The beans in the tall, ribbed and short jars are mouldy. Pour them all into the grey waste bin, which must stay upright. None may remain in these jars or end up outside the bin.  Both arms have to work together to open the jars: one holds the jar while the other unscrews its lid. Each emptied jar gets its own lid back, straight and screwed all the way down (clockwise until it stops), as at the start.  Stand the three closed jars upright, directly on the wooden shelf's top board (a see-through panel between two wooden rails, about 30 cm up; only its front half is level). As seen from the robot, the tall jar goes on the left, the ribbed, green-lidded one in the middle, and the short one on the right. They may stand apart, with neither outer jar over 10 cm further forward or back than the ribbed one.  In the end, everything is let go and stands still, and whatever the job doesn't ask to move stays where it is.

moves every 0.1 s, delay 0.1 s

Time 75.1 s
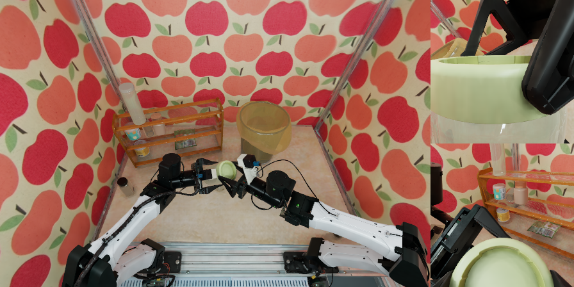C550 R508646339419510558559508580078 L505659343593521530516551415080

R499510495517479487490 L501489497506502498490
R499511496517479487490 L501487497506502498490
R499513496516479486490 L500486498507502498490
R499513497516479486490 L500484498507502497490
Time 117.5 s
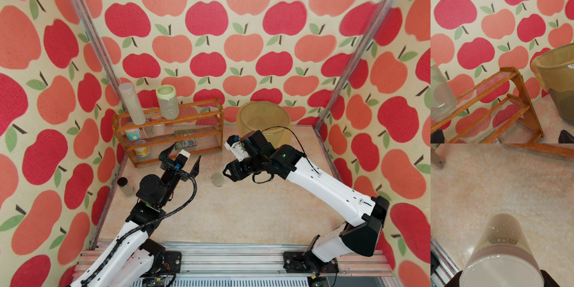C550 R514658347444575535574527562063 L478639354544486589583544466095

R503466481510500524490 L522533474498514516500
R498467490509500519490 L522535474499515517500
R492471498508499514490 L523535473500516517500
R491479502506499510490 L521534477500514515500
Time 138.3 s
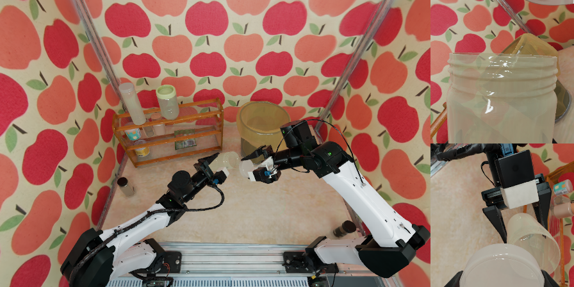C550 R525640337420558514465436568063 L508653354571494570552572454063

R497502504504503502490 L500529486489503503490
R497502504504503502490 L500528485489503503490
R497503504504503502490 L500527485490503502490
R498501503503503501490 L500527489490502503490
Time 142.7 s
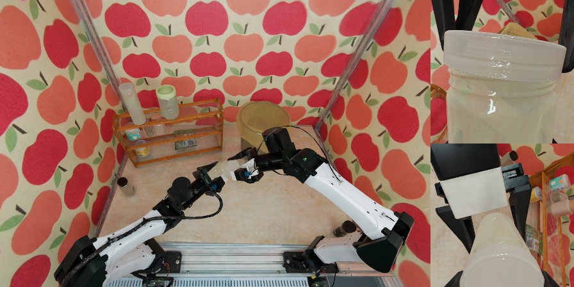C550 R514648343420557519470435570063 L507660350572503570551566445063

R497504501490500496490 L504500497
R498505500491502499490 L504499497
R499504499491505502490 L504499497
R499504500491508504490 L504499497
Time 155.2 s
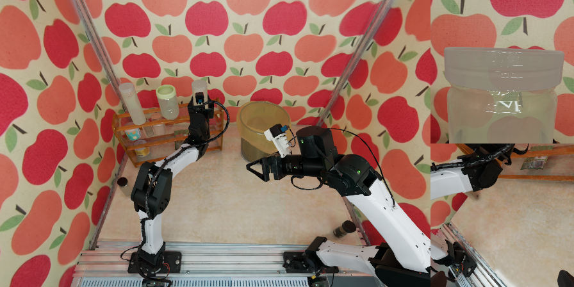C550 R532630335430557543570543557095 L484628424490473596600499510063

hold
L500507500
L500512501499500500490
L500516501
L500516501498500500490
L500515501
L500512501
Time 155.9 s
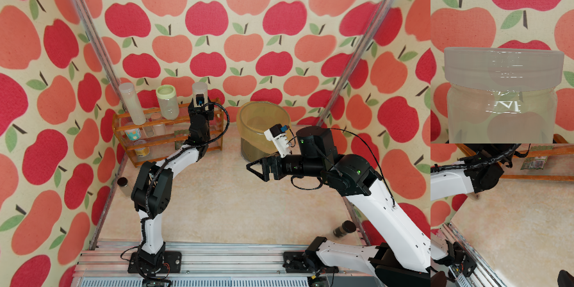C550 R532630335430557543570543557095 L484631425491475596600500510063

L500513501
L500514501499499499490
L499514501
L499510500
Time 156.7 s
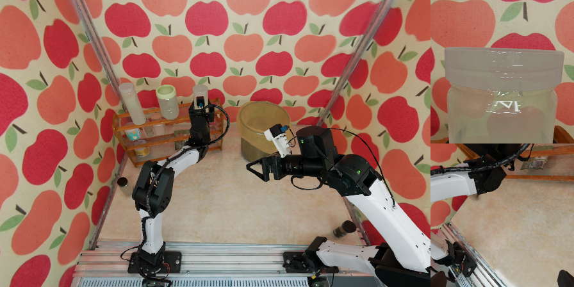C550 R532630335430557543570543557095 L485635425491476597600499509063

L499507500
L499507500
L499507500
L499507500
L499507499
L499506500
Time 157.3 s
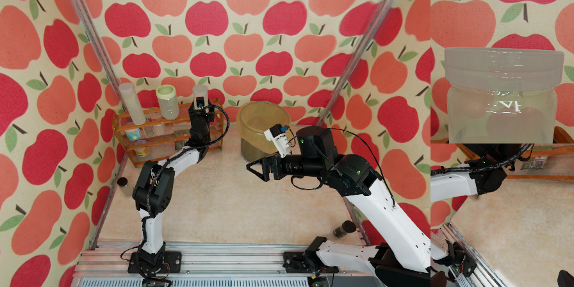C550 R532630335430557543570543557095 L485635425491475596600499509063

L500506500
L500506501
L501506501
L500506501
L500506501
L500506501
L500506501
L500506501
L500506501
L501506501
L501506501
L500506501
L500506501
L500506501
L501506501
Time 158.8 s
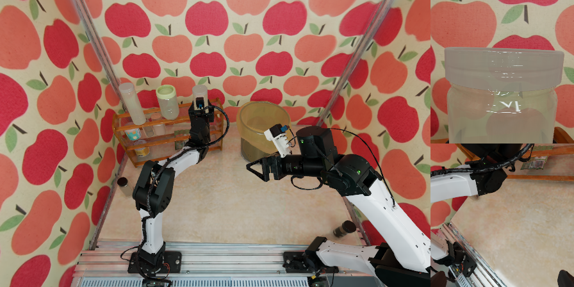C550 R532630335430557543570543557095 L485635425490474596600498509063

L501506501498500501534
L501506501498500501534
L501504501498500501524
hold
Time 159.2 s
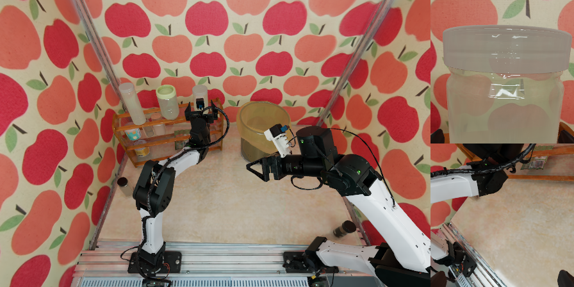C550 R532630335430557543570543557095 L484637425489476597599499511095

L501494499
L501493498
L501493498
L501493498
L501493498
L501493498
L501492490
L501491482
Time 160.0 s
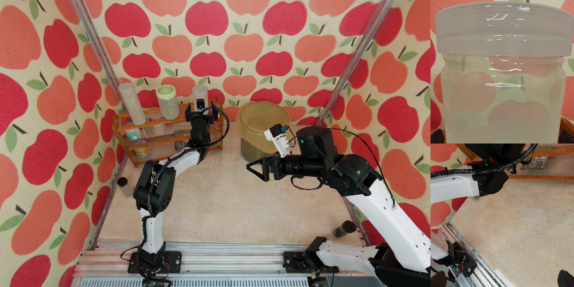C550 R532630335430557543570543557095 L484638425489477597599500511095

L501490469
L502484458503500499500
L503477455505500498500
L501471458507500497500
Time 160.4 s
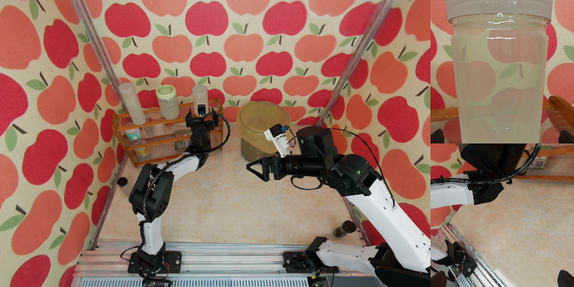C550 R532630335430557543570543557095 L486642418491482598600502510095

L498472464507499498500
L496477476506498499500
L497480479505499499500
L498482481504499499500
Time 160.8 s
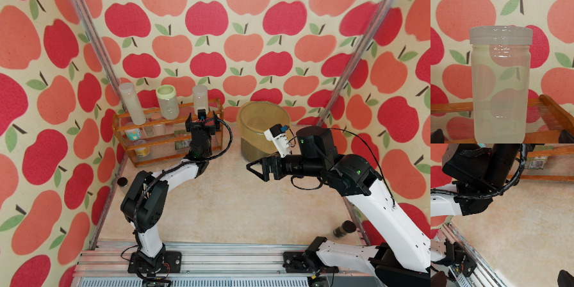C550 R532630335430557543570543557095 L486639409490480597600500510095

L498483480504499499500
L498480481505499499500
L498481482505499499500
L497482483504500499500
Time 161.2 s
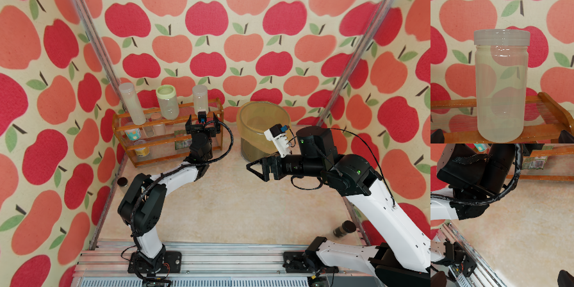C550 R532630335430557543570543557095 L487639406490480597599500510095

L498482483504500499500
L497481484505500499500
L498483487504500499500
L498485490504500500500
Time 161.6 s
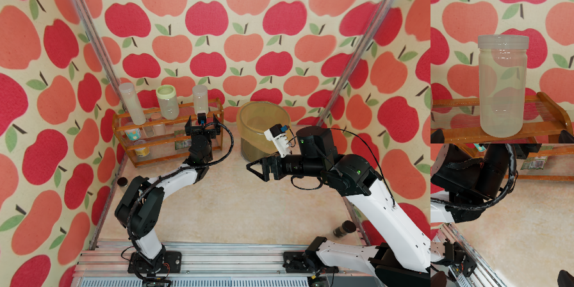C550 R532630335430557543570543557095 L487638403490479597599500510095

L498485491504500500500
L498485492504500500500
L498484492504500499500
L498483492504500499500
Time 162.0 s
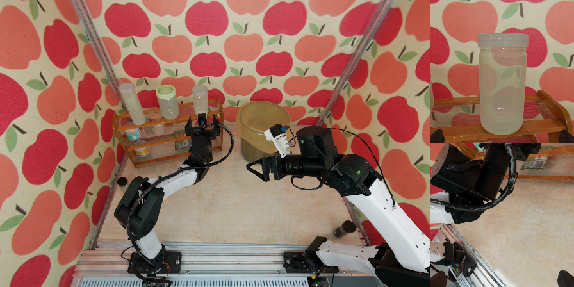C550 R532630335430557543570543557095 L487638402490480597599501511095

L498483492504500499500
L498483492504500499500
L498483492504500499500
L498483492504500499500
L498485493504500499500
L499491496
L500497499
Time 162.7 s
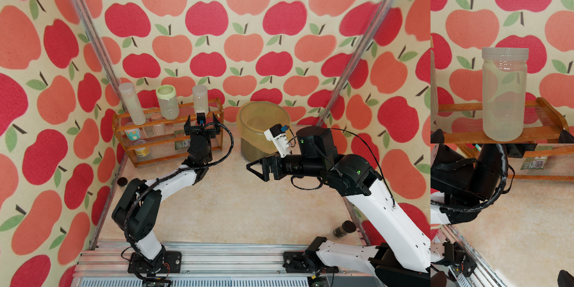C550 R532630335430557543570543557095 L486634401489477597599499511095

hold
hold
hold
hold
hold
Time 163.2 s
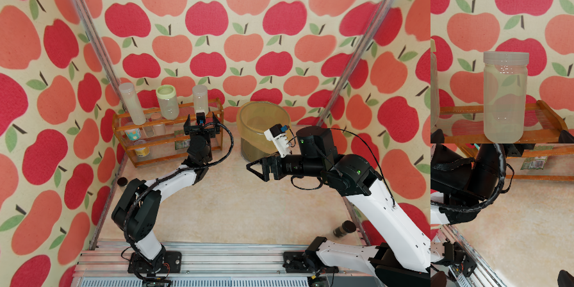C550 R532630335430557543570543557095 L486634400489476596599499511095

L501502501
L501502501
L501502501
L501502501
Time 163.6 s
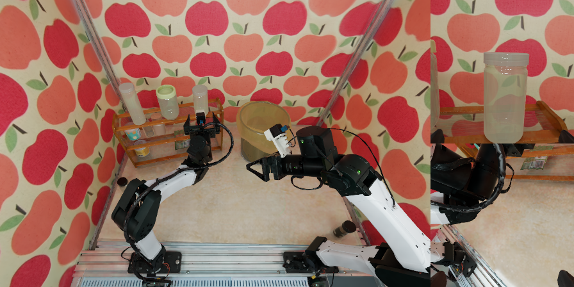C550 R532630335430557543570543557095 L486633400489476596599499511095

L500502501
L500502501
L500502501
L500502501
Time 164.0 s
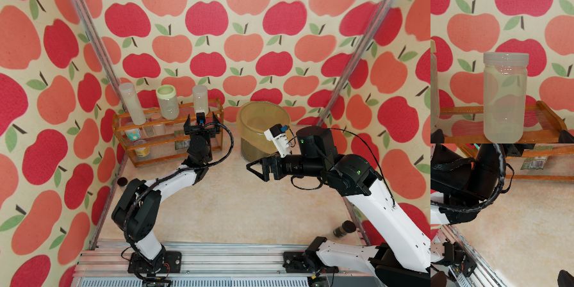C550 R532630335430557543570543557095 L486633400489476596599499511095

done
